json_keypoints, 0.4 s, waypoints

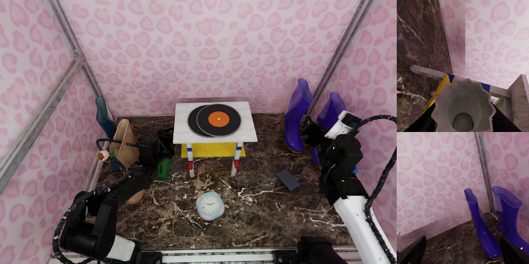R 346 -352 357, 97 -23 -7, -24 -91 -33, 93. L 431 170 207, 89 -35 -30, 31 -1 95, 61. Camera -119 55 892, 64 1 -77, -1 -100 -2
{"right": {"points": [229.9, -324.4, 365.2, 360.0, -300.3, 375.7, 332.9, -403.5, 338.0]}, "left": {"points": [324.2, 212.3, 242.2, 443.4, 169.8, 245.1, 418.2, 170.5, 168.6]}}

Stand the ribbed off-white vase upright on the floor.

{"right": {"points": [229.9, -324.4, 365.2, 360.0, -300.3, 375.8, 332.9, -403.5, 338.1]}, "left": {"points": [350.5, 232.2, 301.3, 458.7, 194.1, 260.8, 443.5, 207.8, 226.8]}}
